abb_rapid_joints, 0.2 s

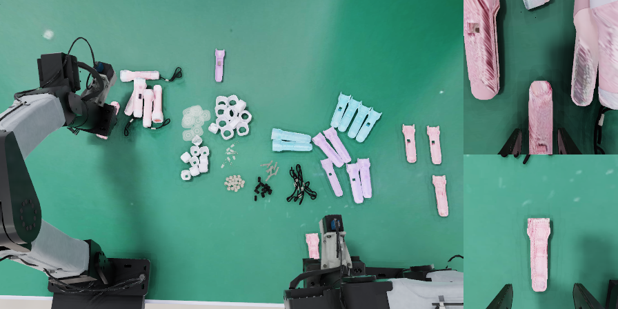R joints 97 73 37 -55 20 93, 35 -132 57, 34 3 -94, 8 -100 -1, 55. L joints 10 99 52 -26 8 23, 340 343 22, 30 -9 -95, -25 -97 1, 33. Camera 17 39 819, 30 2 -95, 3 -100 -1
T_ROB_R: MoveAbsJ [97.4,72.6,36.6,-54.6,20.2,92.9], vmax, fine, tool0;
T_ROB_R: g_MoveTo 55.0;
T_ROB_L: MoveAbsJ [9.5,99.3,51.6,-25.6,8.0,22.8], vmax, fine, tool0;
T_ROB_L: g_MoveTo 33.4;

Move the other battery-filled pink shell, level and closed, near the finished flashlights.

T_ROB_R: MoveAbsJ [93.0,74.5,34.4,-49.0,20.1,87.8], vmax, fine, tool0;
T_ROB_R: g_MoveTo 54.8;
T_ROB_L: MoveAbsJ [9.5,99.3,52.1,-26.1,8.0,22.8], vmax, fine, tool0;
T_ROB_L: g_MoveTo 55.6;
